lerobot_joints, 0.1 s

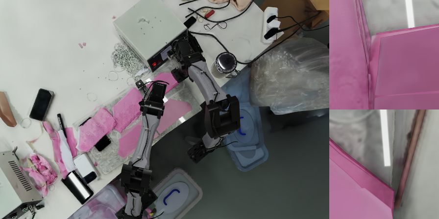R joints -22 107 80 -53 -2 -17, 357 -359 67, 16 0 -99, -8 -100 -1, 9. L joints -52 135 117 -55 -17 -43, 363 -156 55, 41 -3 -91, -12 -99 -2, 9. Camera 193 -113 937, 9 -8 -99, -65 -76 0
{"right_j1.pos": -21.6, "right_j2.pos": 106.6, "right_j3.pos": 79.5, "right_j4.pos": -53.3, "right_j5.pos": -2.4, "right_j6.pos": -17.1, "right_grip.pos": 10, "left_j1.pos": -52.3, "left_j2.pos": 134.9, "left_j3.pos": 117.1, "left_j4.pos": -55.0, "left_j5.pos": -17.2, "left_j6.pos": -43.3, "left_grip.pos": 10}

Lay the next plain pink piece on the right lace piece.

{"right_j1.pos": -21.9, "right_j2.pos": 106.7, "right_j3.pos": 79.3, "right_j4.pos": -53.1, "right_j5.pos": -2.7, "right_j6.pos": -17.3, "right_grip.pos": 0, "left_j1.pos": -52.3, "left_j2.pos": 134.4, "left_j3.pos": 118.0, "left_j4.pos": -55.9, "left_j5.pos": -17.3, "left_j6.pos": -43.8, "left_grip.pos": 0}
